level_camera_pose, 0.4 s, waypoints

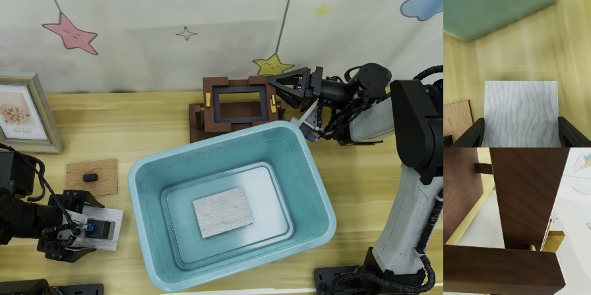R 127 623 359, -98 -1 19, -1 -100 -10, 20. L -234 685 66, 50 86 0, -11 7 -99, 79. Camera 726, 3 95 33, 100 -3 0
R532656340402499519499400490020 L442671267550586500489507401079

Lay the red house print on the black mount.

R532655340402498519499401488010 L440653287546589504504502400060
